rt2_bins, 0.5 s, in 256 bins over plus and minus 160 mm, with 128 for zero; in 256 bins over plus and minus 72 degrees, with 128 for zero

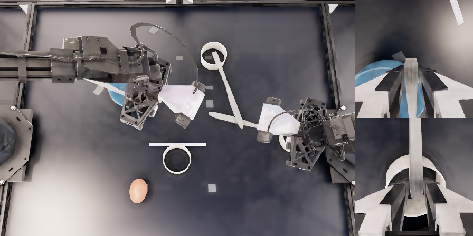R 20 -278 48, 18 2 -98, 95 -26 16, 14. L 80 61 101, 0 0 -100, -91 42 0, 13. Camera -156 -9 810, 28 1 -96, 0 -100 -1

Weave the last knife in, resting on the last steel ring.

0 128 128 128 128 128 128 255 91 113 128 128 128 67 255
